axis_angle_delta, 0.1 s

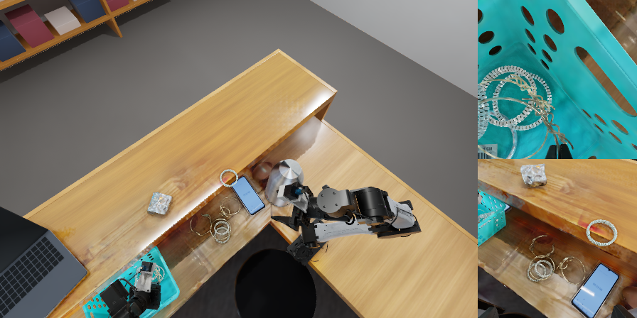R 146 -204 386, 72 47 -52, 54 -84 -1, 79. L 265 244 88, 24 -39 -89, -74 -67 10, 4. Camera 68 21 1092, 34 -30 -89, -67 -75 0

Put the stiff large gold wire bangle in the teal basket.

right position: 0.0 0.0 0.0; rotation: -0.50 0.87 0.00 0.1; gripper: 7.9
left position: 0.2 -0.8 -1.0; rotation: -0.81 0.26 -0.53 3.8; gripper: 0.0
